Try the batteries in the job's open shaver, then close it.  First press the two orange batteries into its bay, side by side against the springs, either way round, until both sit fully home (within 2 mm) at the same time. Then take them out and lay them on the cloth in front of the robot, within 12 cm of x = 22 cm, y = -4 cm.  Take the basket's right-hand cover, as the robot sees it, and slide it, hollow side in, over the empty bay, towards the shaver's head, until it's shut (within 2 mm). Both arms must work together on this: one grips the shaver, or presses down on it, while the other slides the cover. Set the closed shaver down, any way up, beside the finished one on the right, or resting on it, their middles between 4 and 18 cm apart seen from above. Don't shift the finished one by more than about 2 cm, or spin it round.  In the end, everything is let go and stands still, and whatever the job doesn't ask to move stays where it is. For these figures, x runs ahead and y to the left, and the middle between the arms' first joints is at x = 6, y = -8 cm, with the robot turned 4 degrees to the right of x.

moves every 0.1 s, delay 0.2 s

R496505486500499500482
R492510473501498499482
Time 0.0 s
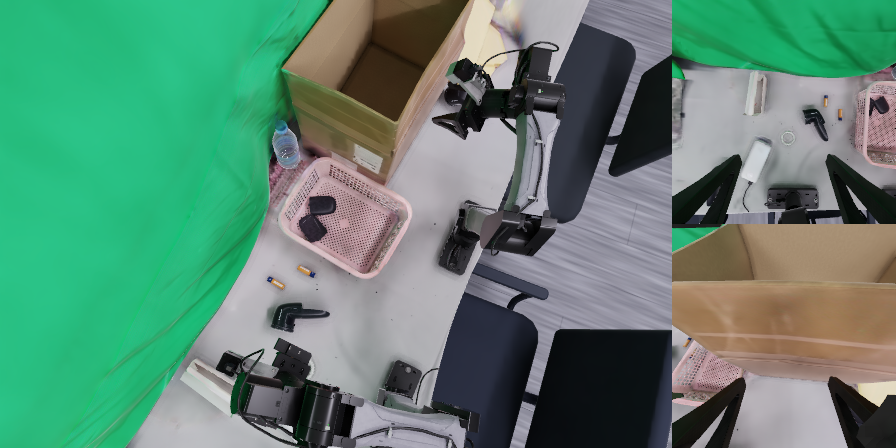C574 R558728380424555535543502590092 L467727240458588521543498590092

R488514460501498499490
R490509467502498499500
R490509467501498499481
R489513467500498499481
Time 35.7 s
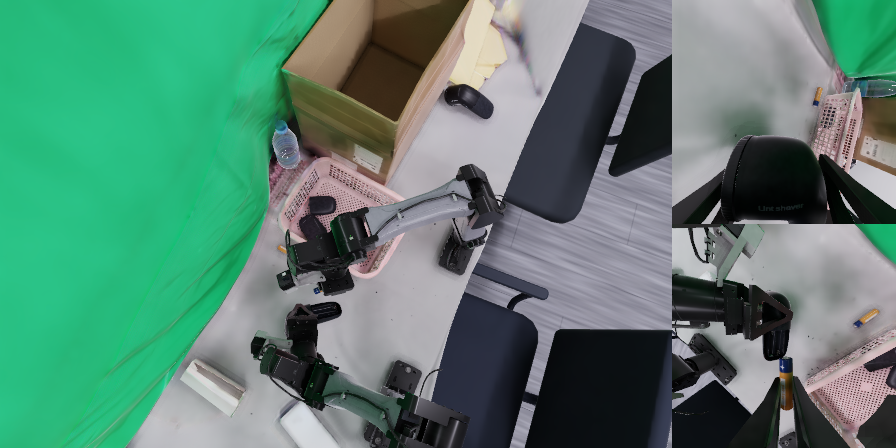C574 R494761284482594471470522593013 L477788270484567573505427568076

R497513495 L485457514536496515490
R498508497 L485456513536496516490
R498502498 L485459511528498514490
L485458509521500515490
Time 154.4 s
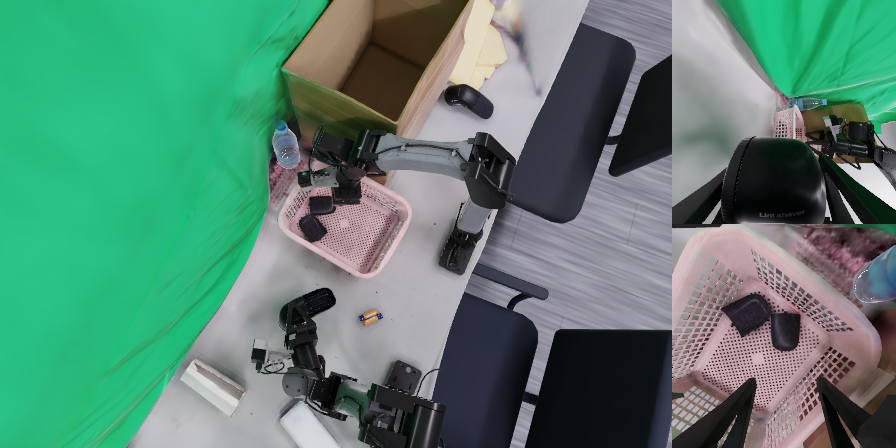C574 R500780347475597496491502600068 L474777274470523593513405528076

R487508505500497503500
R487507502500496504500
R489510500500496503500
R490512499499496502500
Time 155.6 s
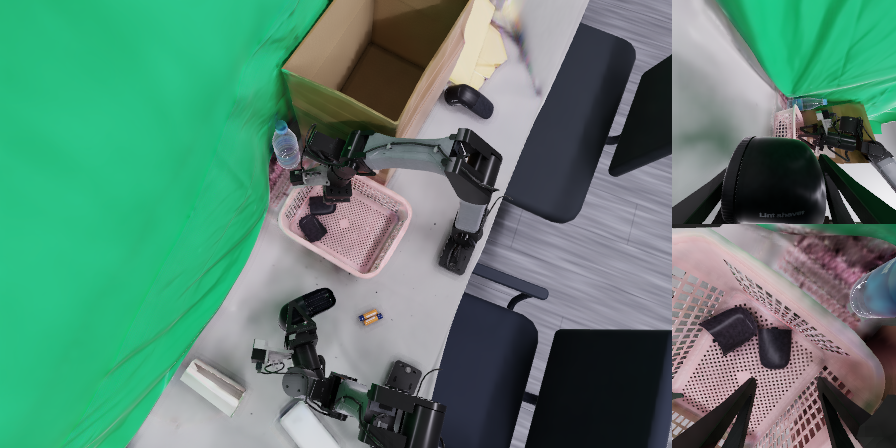C574 R495786351472596497491500600068 L474777274470523593513405528076

R502511494498497499500
R502510495499497499500
R502506497
R500502499
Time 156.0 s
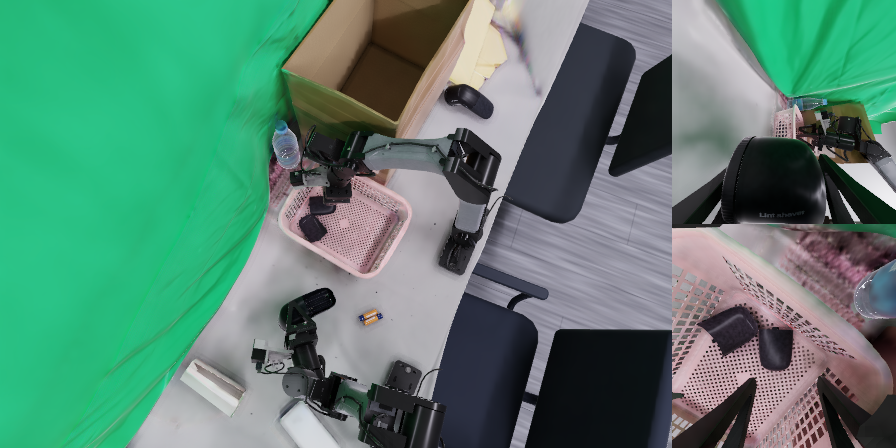C574 R495788350473596496490501600068 L474777274470523593513405528076

hold
hold
hold
hold
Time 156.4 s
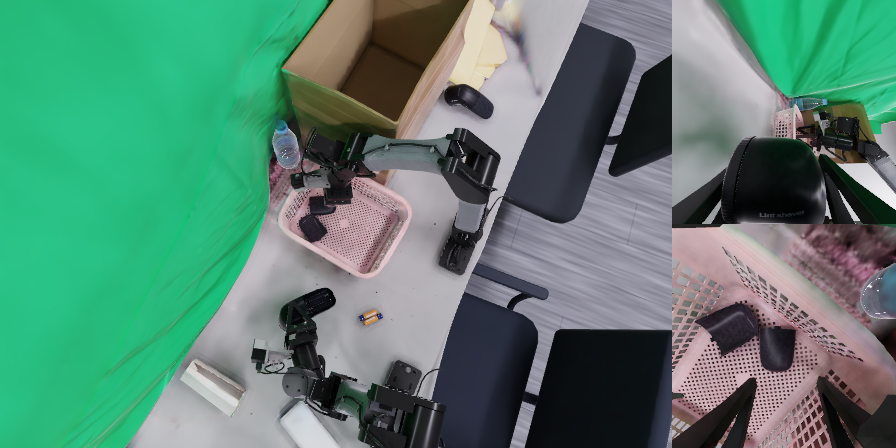C574 R495789350473596495489502599068 L474777274470523593513405528076

hold
R499502498
R497504497500501501500
R497506496
R496507495500502502500
R494507495499503503500
R494506496499504503500
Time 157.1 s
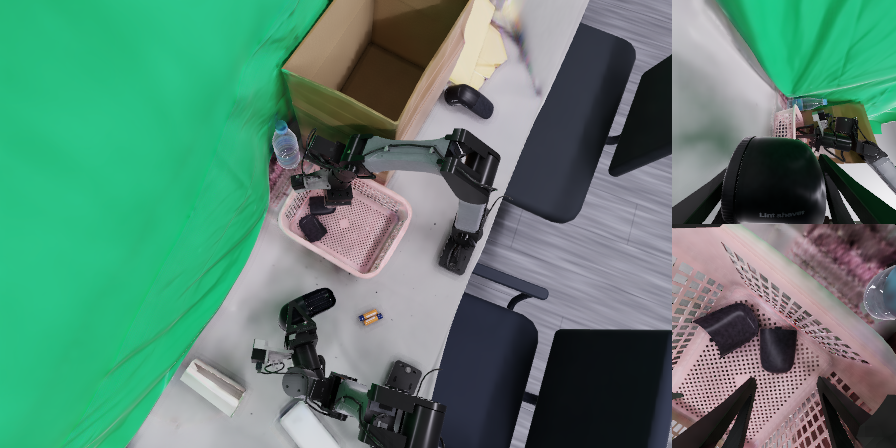C574 R495790349472596495488501599068 L474777274470523593513405528076

R493505496499504503500
R492506495500504503500
R493506495499504503500
R493507495499504503500
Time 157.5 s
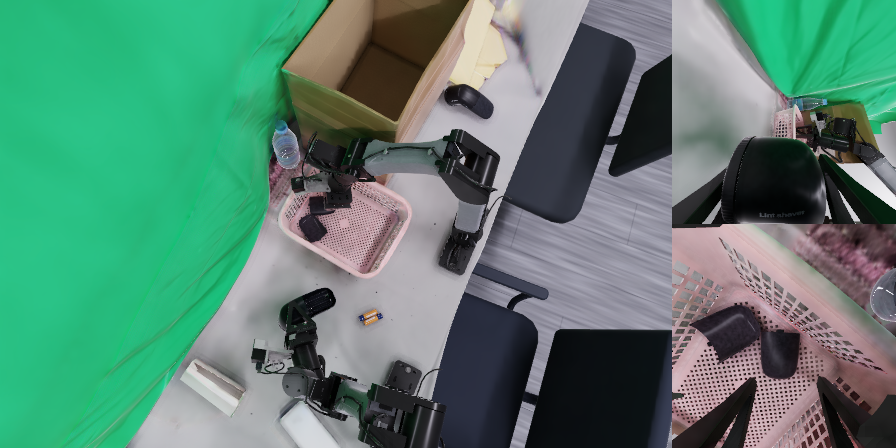C574 R494792348470595496489501599068 L474777274470523593513405528076

R493506496499505503500
R493505496500505503500
R493506496500504503500
R494507498500504503500
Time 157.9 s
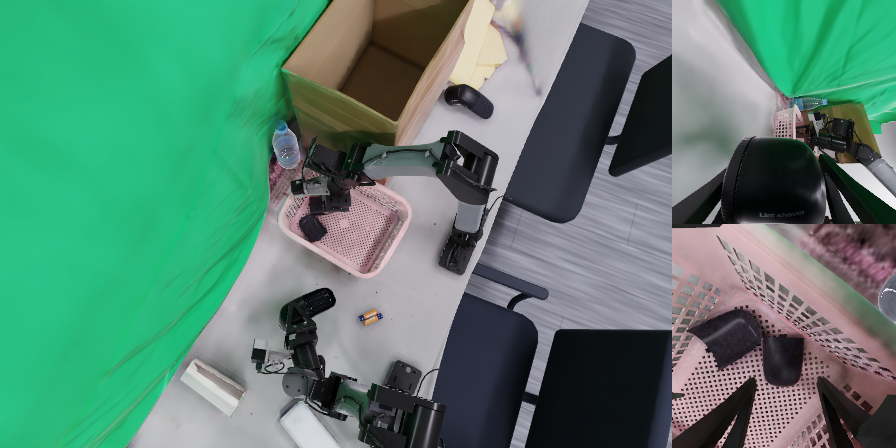C574 R494794347468595496490501600068 L474777274470523593513405528076

R494506499500504502500
R495507500500503502500
R495507500500503501500
R496507500
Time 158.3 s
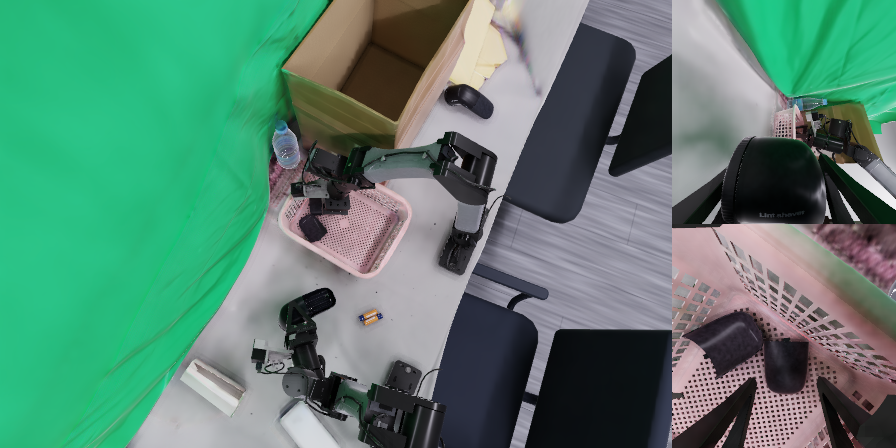C574 R493797346467594496492501600068 L474777274470523593513405528076

R497508500
R497508500
R497507499
R497507500
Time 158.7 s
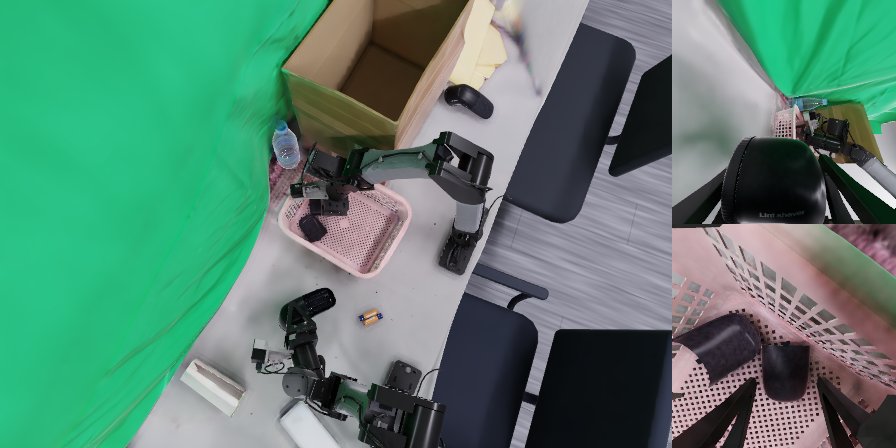C574 R492799346467594496492501600068 L474777274470523593513405528076

R497508500
R497508500
R500500500500500500500
R500500500
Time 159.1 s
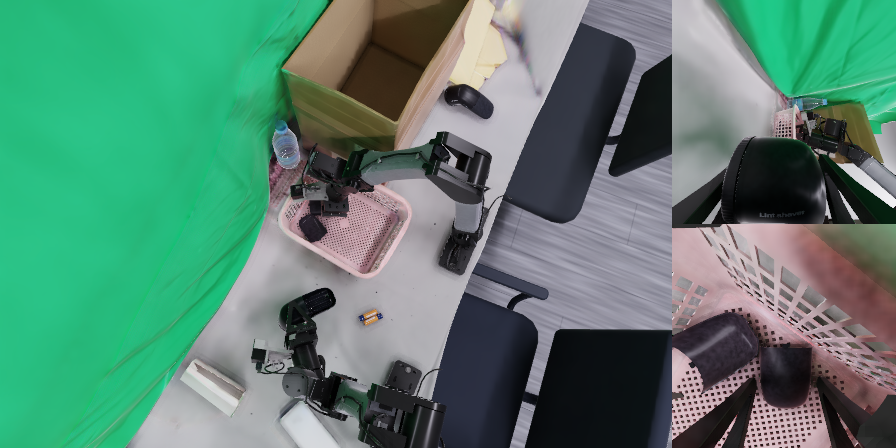C574 R492801346466594496492501600068 L474777274470523593513405528076

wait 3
R501499500
R501499500500500500495
R501499500500500500495
R501499500500500500495
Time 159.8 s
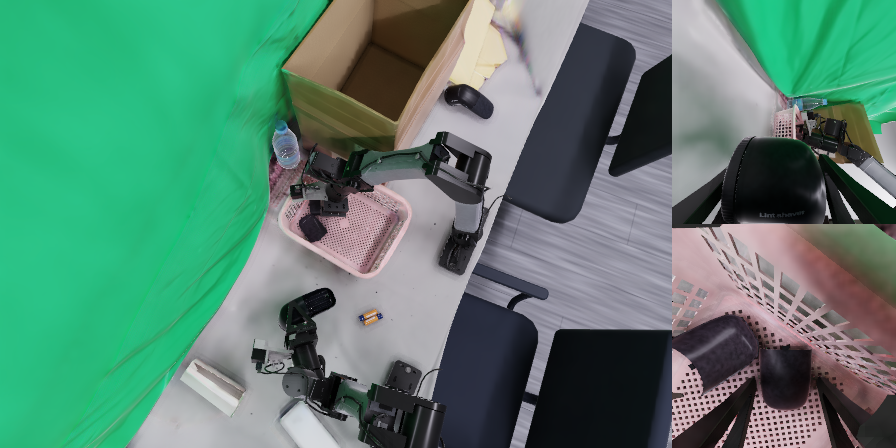C574 R492801346465594496492501600067 L474777274470523593513405528076

R500499500500500500495
R501499500500500500495
R501499500500500500495
R500499500500500500495
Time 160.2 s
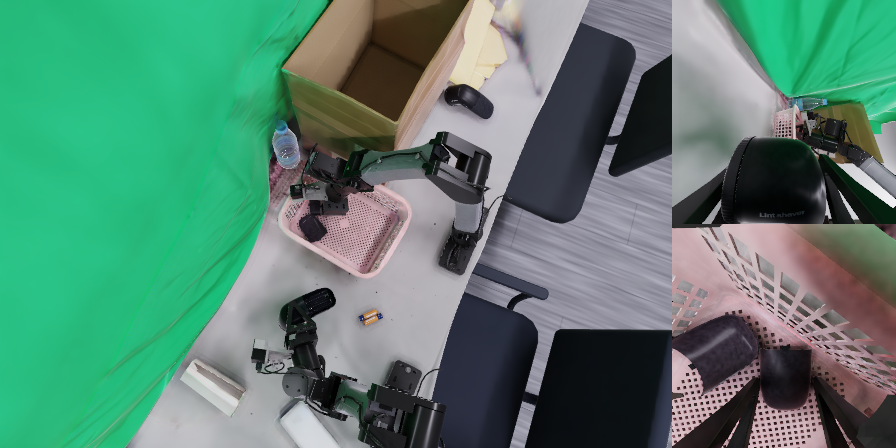C574 R492801346465594496492501600060 L474777274470523593513405528076

R500499500500500500495
R500499500500500500495
R500499500500500500495
R500499500500500500495
